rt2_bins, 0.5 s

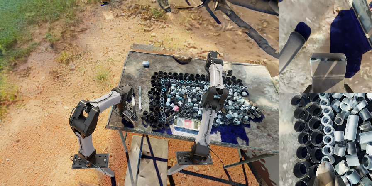R 507 -548 122, 12 -60 -79, -93 20 -30, 24. L 275 107 43, -4 -9 -99, -73 68 -3, 37. Camera -159 25 955, 55 -2 -83, -3 -100 0

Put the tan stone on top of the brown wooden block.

0 128 128 128 128 128 128 201 128 128 121 128 129 128 166
